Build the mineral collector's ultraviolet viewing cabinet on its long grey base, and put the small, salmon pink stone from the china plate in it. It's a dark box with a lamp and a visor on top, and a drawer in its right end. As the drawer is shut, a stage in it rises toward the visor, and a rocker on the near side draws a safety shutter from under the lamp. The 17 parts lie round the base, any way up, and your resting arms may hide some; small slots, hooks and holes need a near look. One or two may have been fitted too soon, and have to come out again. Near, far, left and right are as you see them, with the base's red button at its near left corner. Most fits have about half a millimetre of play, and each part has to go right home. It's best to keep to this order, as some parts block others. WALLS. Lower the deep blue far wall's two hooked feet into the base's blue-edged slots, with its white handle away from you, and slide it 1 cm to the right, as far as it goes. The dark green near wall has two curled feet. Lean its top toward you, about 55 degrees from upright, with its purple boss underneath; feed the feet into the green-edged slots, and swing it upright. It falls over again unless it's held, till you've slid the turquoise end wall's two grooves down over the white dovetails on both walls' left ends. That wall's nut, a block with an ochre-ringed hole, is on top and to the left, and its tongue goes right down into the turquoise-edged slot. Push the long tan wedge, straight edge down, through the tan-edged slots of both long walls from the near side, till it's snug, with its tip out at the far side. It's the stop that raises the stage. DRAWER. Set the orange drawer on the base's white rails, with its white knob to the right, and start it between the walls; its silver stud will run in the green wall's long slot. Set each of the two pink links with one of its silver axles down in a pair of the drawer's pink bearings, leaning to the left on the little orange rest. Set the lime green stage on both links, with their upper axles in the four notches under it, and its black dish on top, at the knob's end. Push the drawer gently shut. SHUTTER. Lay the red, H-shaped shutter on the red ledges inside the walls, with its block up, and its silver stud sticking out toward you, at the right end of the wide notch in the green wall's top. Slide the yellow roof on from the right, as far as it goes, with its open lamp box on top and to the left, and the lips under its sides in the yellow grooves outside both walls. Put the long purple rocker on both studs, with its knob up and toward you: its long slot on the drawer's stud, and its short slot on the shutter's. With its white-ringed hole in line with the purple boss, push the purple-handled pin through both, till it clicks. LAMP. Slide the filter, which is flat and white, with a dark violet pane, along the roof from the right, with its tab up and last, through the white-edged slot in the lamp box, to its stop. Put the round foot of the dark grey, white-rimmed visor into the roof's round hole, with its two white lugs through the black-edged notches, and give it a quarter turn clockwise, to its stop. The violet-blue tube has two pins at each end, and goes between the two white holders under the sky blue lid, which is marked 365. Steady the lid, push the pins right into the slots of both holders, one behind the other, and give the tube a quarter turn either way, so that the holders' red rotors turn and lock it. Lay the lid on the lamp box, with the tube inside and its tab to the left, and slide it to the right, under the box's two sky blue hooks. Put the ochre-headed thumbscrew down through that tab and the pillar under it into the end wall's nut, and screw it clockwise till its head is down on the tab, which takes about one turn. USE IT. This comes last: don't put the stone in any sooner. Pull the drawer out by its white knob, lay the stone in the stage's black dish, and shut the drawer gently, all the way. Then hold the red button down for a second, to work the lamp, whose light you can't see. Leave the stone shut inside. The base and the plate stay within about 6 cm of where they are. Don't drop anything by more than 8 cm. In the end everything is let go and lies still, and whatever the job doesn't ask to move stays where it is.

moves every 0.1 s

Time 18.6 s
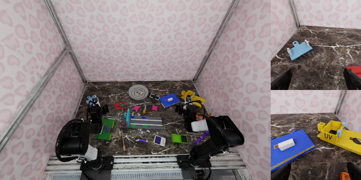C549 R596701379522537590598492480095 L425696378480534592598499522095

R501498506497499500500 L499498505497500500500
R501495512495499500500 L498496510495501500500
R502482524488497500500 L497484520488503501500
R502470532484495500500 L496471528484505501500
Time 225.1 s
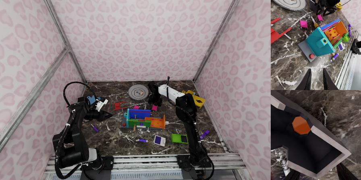C549 R538717386500600503594501465059 L456681344578557525560444442023

R502511496
R503510495498500499500
R503510494
R503509494497500499500
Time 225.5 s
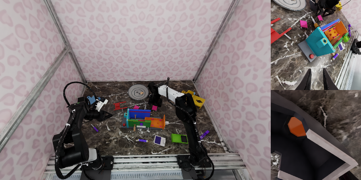C549 R538719385501600502594500465059 L456681344578557525560444442023

R503508494
R503506495
R503504496
R502503496
R502503496
R502503496
R502503496
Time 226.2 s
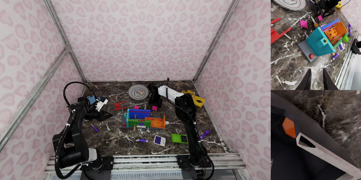C549 R539721385501600501594499465059 L456681344578557525560444442023

R501502496
R501502497
R500501498
R500501498
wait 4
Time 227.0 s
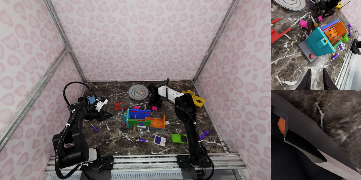C549 R539721384502600500594499465059 L456681344578557525560444442023

R500500499500500500460
R500500499500500500460
R500500499500500500460
R500500499500500500461
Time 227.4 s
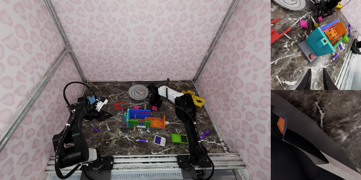C549 R539721384502600500594499465040 L456681344578557525560444442023

R500500499500500500461
R500500499500500500461
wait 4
R505492491496500498490
R509483482492500496490
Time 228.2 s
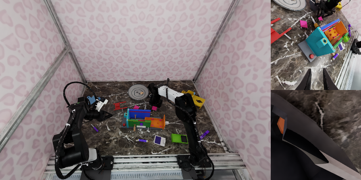C549 R539721384502600500594498465040 L456681344578557525560444442023

R508469483493500496490
R505455489496500498490
R497434507506506503490
R492420519515511507490
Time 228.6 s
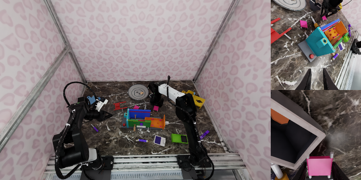C549 R541714381505600494593493463040 L456681344578557525560444442023

R506425529519525510490
R521435535521536512490
R542472527513543508490
R556506520506546505490
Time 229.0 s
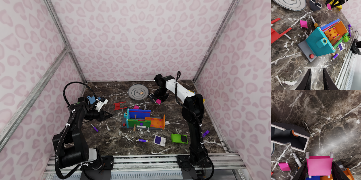C549 R550702387499600506576505435040 L456681344578557525560444442023

R552527510501539503490
R543530509502531502490
R526522509504520502490
R513518508505512502490
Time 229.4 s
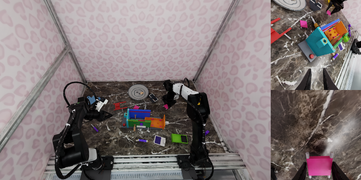C549 R566716384502600497552496415040 L456681344578557525560444442023

R503510507505506502490
R499505506504503501490
R497497510505501501490
R496494511505501501490
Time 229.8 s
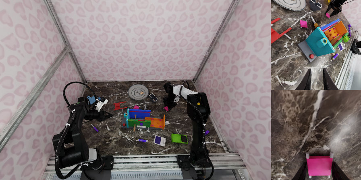C549 R567720382502600496550496413040 L456681344578557525560444442023

R497493511505501501490
R498493510504501501490
R498493509504501501490
R498493509504501501490
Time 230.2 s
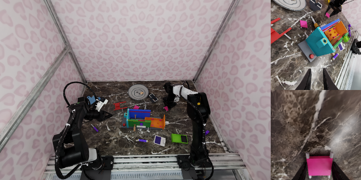C549 R567720383502600497550497413040 L456681344578557525560444442023

R498493509504500501490
R498493508503500501490
R498493507
R498494506
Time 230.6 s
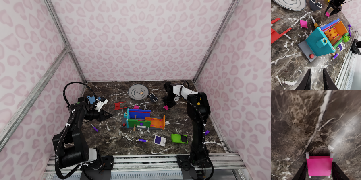C549 R567720384501600499549499413040 L456681344578557525560444442023

R499496503
R500498501
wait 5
R500502500500500499490
R500504501501499497490
R500506500501499497490
R500509499500499497490
R500509499500499497490
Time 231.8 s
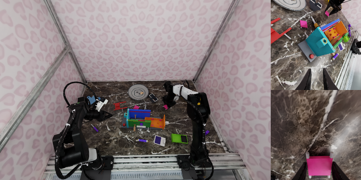C549 R566719385501600501549500413040 L456681344578557525560444442023

R501509498499499497490
R502509497499499497490
R502509497499499497490
R502509497499499497490
R502509497499499497490
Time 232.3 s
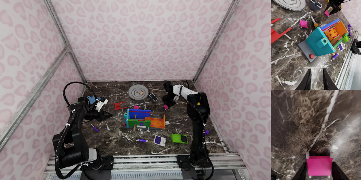C549 R566719386501600502550501413040 L456681344578557525560444442023

R502509496498499497490
R501508496
R501506497
R501506497
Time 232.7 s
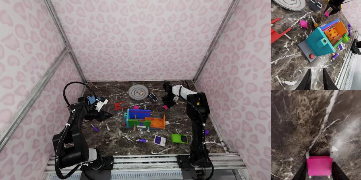C549 R566720385503600501550499414040 L456681344578557525560444442023

R501504498
R500502498
hold
hold
R500500499500500500519
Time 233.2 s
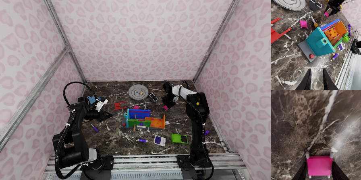C549 R566721385504600500550498414040 L456681344578557525560444442023

R500500499500500500519
R500500499500500500518
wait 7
R501492491496500500500
R503484481492500499500
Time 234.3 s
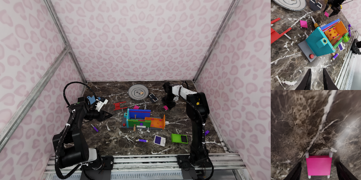C549 R567721384504600499550498414058 L456681344578557525560444442023

R500471488495485500500
R497458497498469501500
R496457507502453503500
R496460512504443505500
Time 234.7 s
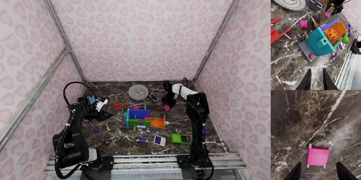C549 R566716384505600497572494431058 L456681344578557525560444442023

R499470506503437505500
R499476503501434504500
R499477503502433505500
R498477504502432505500
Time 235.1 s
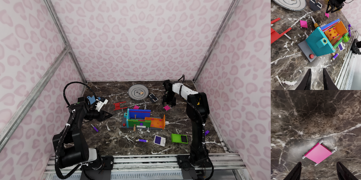C549 R566715383504600496599495486058 L456681344578557525560444442023

R498477505503438506500
R498476505503444506500
R499476506504457506500
R499476506504467506500
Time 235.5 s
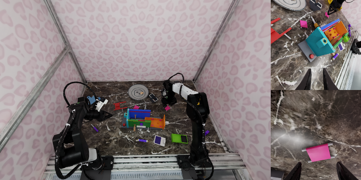C549 R565715383504600496593498536058 L456681344578557525560444442023

R499476507505479505500
R498476507505487505500
R498476507505493505500
R498476506505496505500
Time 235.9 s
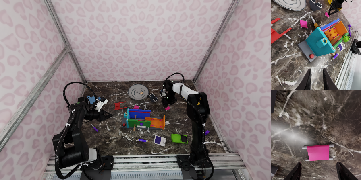C549 R565715383504600496587499549058 L456681344578557525560444442023

R498477506505498505500
R498477506505499505500
R498479506504500504500
R498486504502500503500
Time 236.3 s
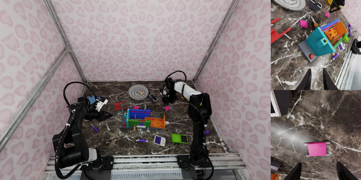C549 R565709385500600501587499550058 L456681344578557525560444442023

R498496501
R499503497
R500504497
R500504499
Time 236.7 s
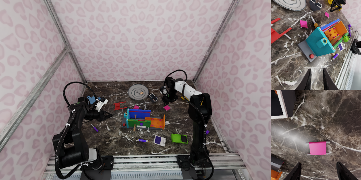C549 R565708385499600501587501550058 L456681344578557525560444442023

R501504499
R501504500
R501503500
R501503500
R501503500
R500503500
R500503500
R501507497500498499500
R501510494500495499500
R501510495500495499500
R500504499501496500500
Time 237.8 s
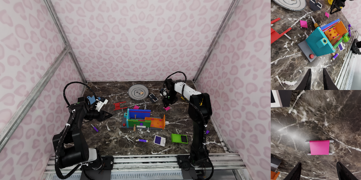C549 R565711382499600497585502552058 L456681344578557525560444442023

R498505510506497501500
R496510516509498501500
R496510514508499501500
R497512509505499500500
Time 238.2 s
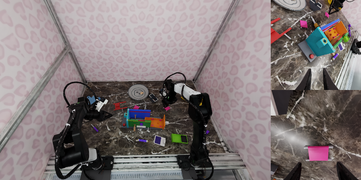C549 R565713385499600502585500553058 L456681344578557525560444442023

R498513505
R499516500501499499500
R500515499
R500513500500500499500
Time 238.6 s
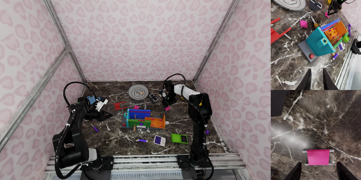C549 R565716385498600502585500553058 L456681344578557525560444442023

R500514500
R501516499
R501518497498500499500
R501517497
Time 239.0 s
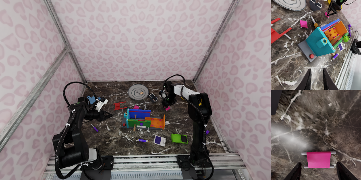C549 R565718384498600502585500553058 L456681344578557525560444442023

R500515497498499499500
R500512497
R500509499
R500509499
R500508499
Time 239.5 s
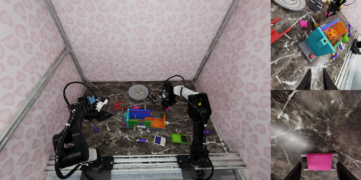C549 R565719384499600501585501553058 L456681344578557525560444442023

R500508499
R500508499
R500505500
R500502500
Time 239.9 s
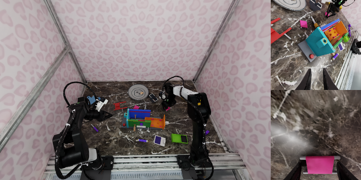C549 R565721383499600500584501554058 L456681344578557525560444442023

hold
hold
R501501501500500499460
R500501501500500500460
R500501499500500500460
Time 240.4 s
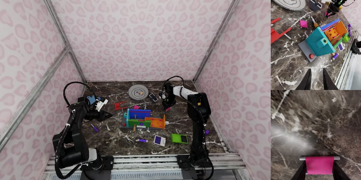C549 R565721384500600501584500554042 L456681344578557525560444442023

R500501499499500500460
R500501499499500500460
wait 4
R502492492496500500490
R503483484492500499490
R500468489496499501490
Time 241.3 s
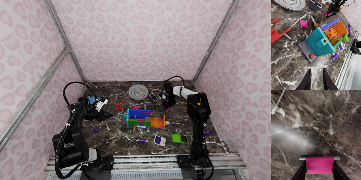C549 R566721382500600498584501554042 L456681344578557525560444442023

R495454498503498503490
R492447500508497507490
R490440497512496509490
R489435490514495510490
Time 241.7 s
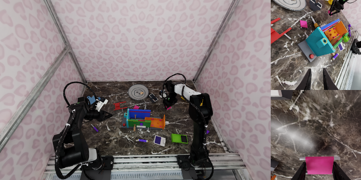C549 R565712381497600500583503556042 L456681344578557525560444442023

R490439481513495510490
R490446476512494510490
R489452474512494511490
R488454474513493511490
